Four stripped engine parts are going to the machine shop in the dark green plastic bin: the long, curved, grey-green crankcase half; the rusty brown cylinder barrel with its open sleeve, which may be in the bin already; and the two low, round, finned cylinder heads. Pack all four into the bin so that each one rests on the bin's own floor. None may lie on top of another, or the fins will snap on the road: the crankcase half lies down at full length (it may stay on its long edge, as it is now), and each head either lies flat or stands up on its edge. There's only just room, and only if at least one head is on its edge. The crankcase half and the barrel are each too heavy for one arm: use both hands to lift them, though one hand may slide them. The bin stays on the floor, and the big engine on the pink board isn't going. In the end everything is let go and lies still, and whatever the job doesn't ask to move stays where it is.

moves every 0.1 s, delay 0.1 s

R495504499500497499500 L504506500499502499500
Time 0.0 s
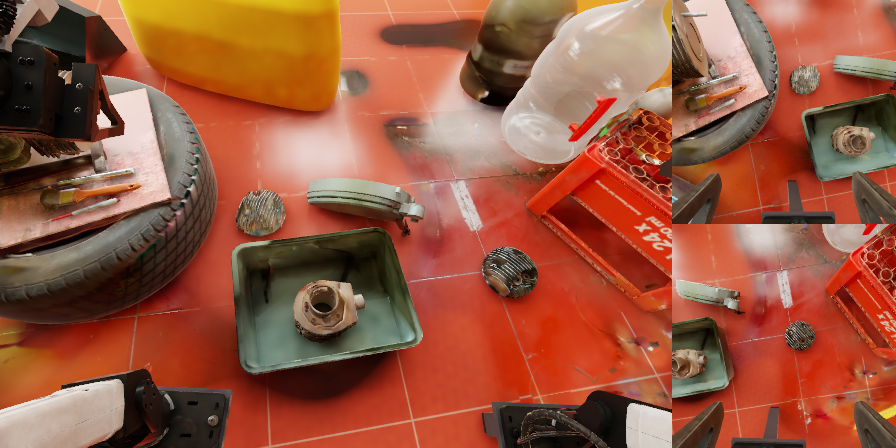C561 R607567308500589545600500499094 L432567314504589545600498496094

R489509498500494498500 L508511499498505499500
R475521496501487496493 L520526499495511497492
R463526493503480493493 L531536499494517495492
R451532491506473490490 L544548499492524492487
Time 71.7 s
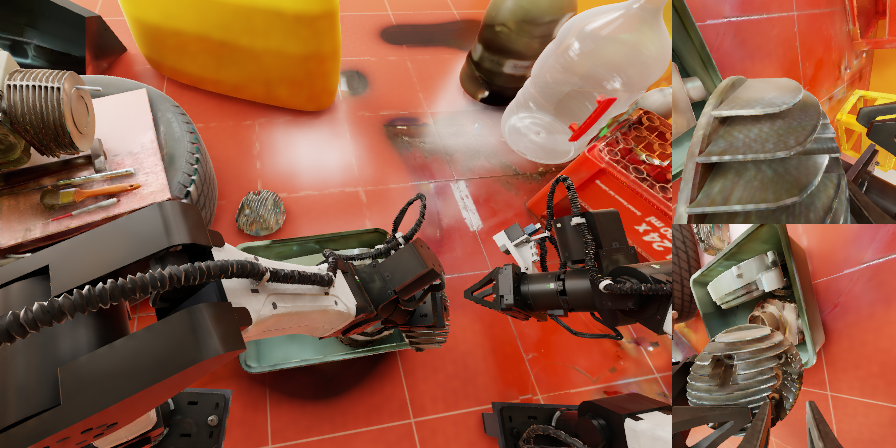C561 R567628292446582519582556491026 L546639283568573505573432493066

R530481484491495497520 L479458512511494503490
R522493482489494498521 L455463512513490514490
R518498485489495499511 L439472512514487522490
R512500487491495500509 L427485511513486529490
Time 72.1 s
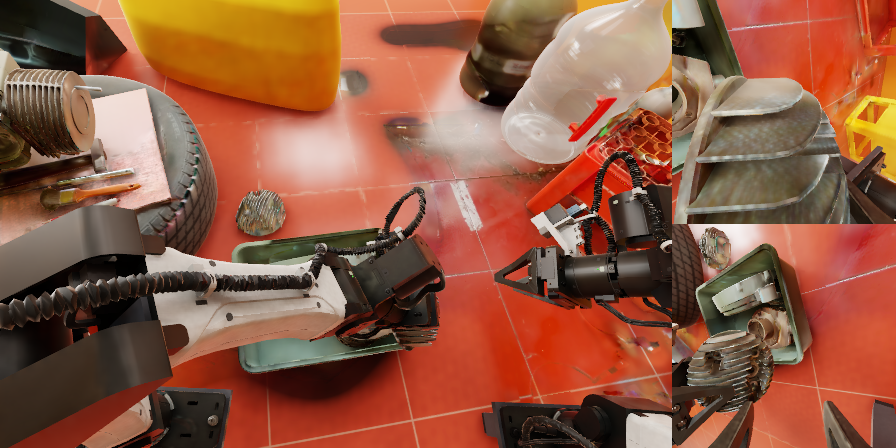C561 R576622293448584518584554491056 L537632283558581513582442495066

R509500489492496500500 L417498509511485535490
R505501488493497500500 L411503509510484539490
R503502488493498500500 L409502510511483540490
R502502488493499500500 L421502511511484534490
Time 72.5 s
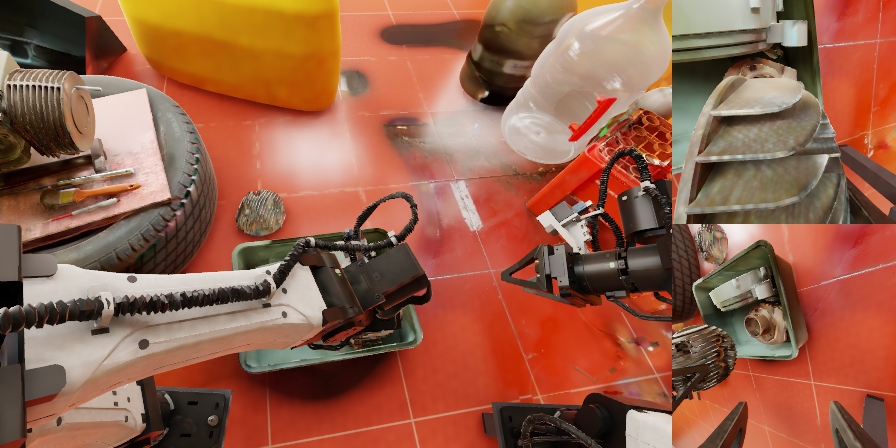C561 R578621292448584516584554493059 L514636283522595521597477504066

R502502489493499500500 L432503512511486529490
R502502489493499500500 L453507512511491519490
R502502490494499500500 L465513510509494513490
R502502491494500500500 L472517508507496510490
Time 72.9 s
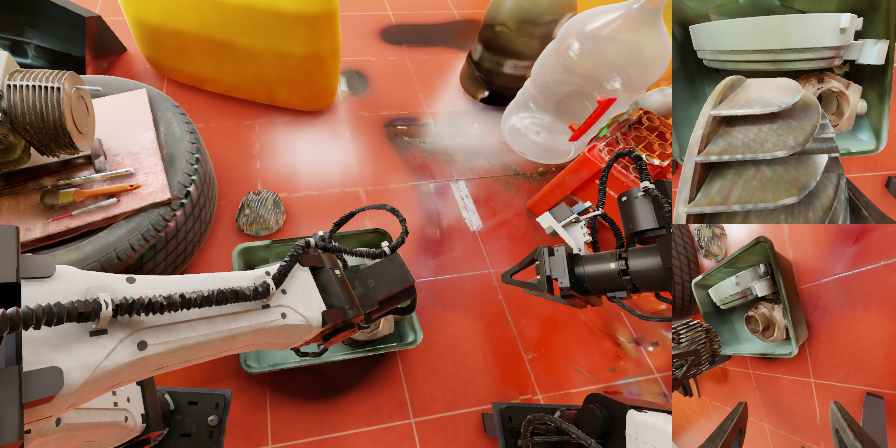C561 R578621292448584514584554492059 L502638284503596526599494512066

R502502493495500500500 L477518508507497509490
R501501495497500500500 L483513510507498507490
R501501498 L486508511508498505490
L486503511508498505490
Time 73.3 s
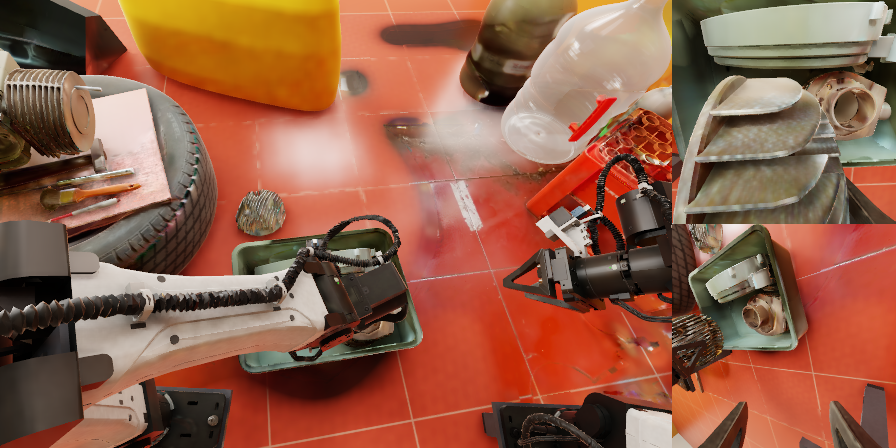C561 R578621290447584510584554490059 L500643283500597526599497513066

L484502510507498506490
L482502509507498506490
L482502509507498507490
L482501509507498507490
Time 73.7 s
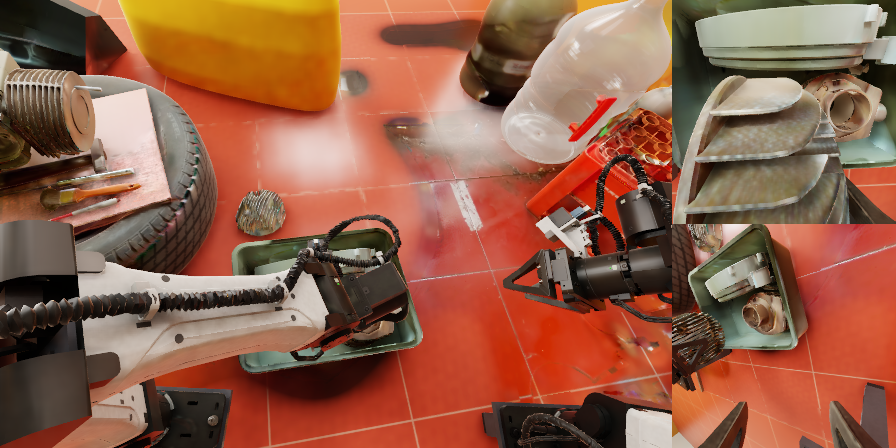C561 R578621290447584510584554490059 L501644284500596527599496513066

L484500508506499506490
L487499507505499505490
L491498505504499503490
L496497504503500502490
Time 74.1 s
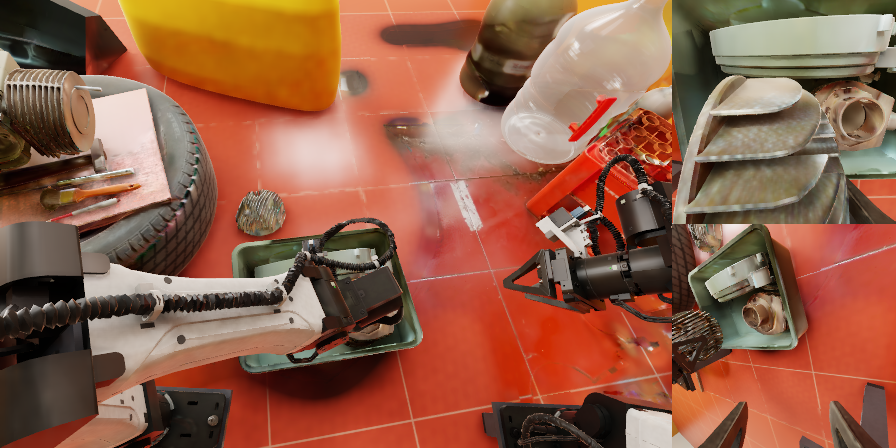C561 R578621290447584510584554490059 L497644285496595531599500514066

L498497502
L499498501
hold
hold
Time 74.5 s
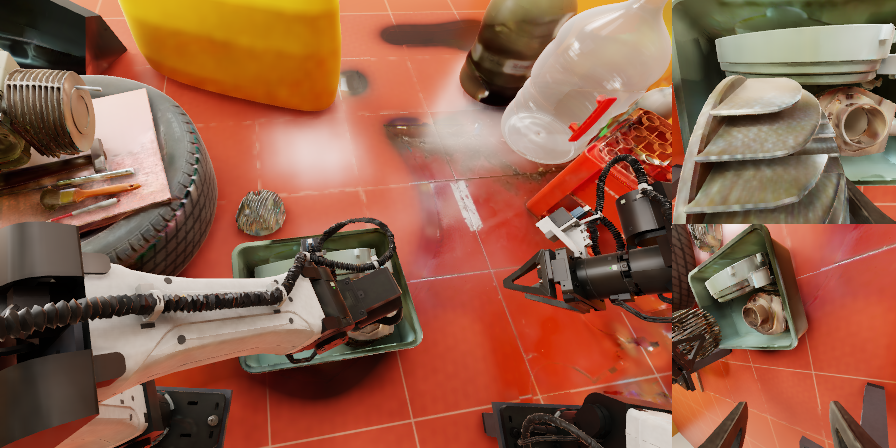C561 R578621290447584510584554490059 L497644286495594533599501514066

hold
L500501499
L500503499
L500510498
L500517497
L501526497
L502533497
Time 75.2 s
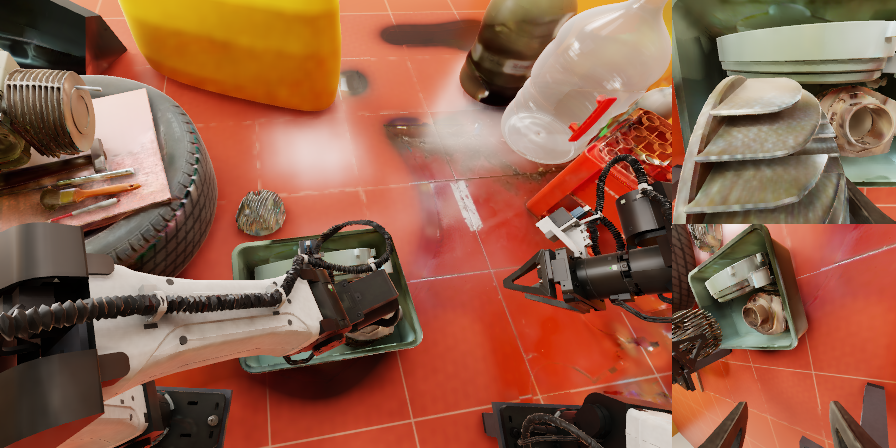C561 R578621290447584510584554490059 L495647285494595532599502514066

L504537498
L507536499
L509535500501500497490
L509535501501500496490
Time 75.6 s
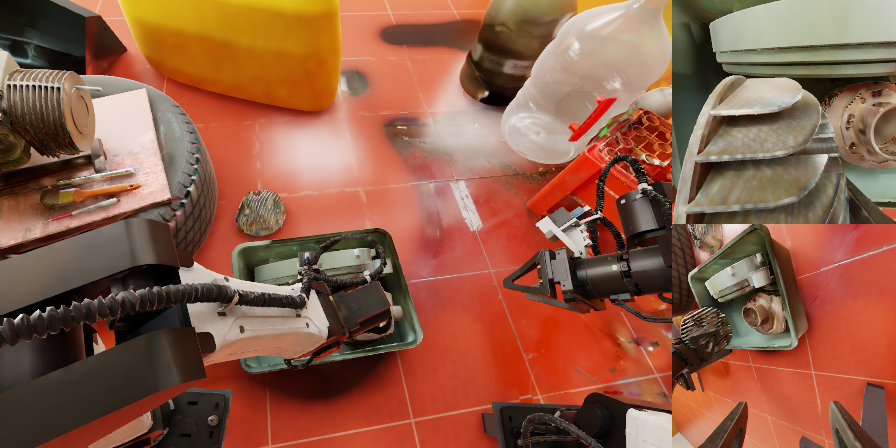C561 R578621290447584510584554490059 L495657284493595532599503514066

L508536501501500497490
L507536501
L507534500
L506532500
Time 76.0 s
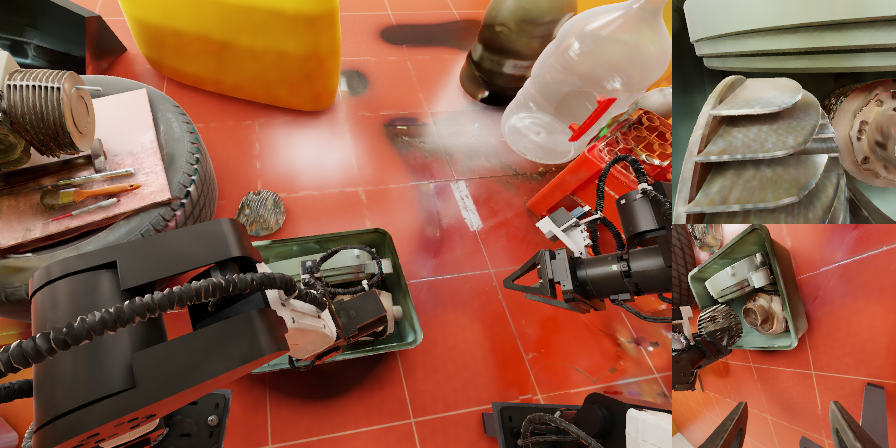C561 R578621290447584510584554490059 L496667285493595532599502514066

L504530499
L503529499
L502524498
L501519498
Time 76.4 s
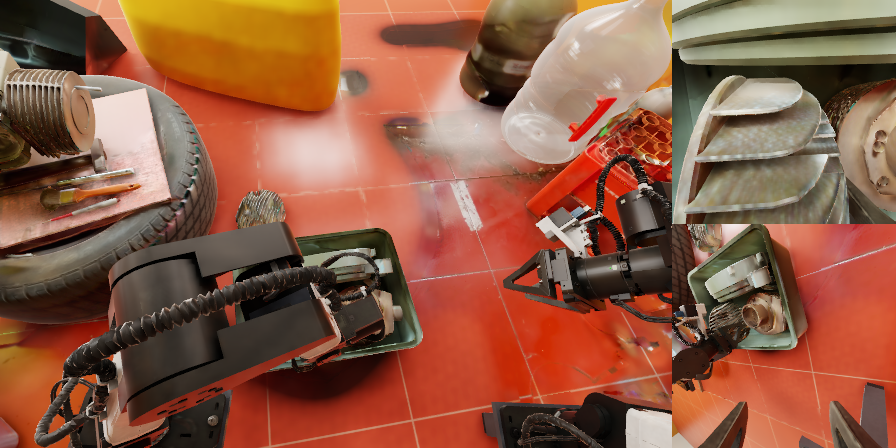C561 R578621290447584510584553490059 L497675285494595532599501514066

L501516498
L500515498
L499514497
L499513497
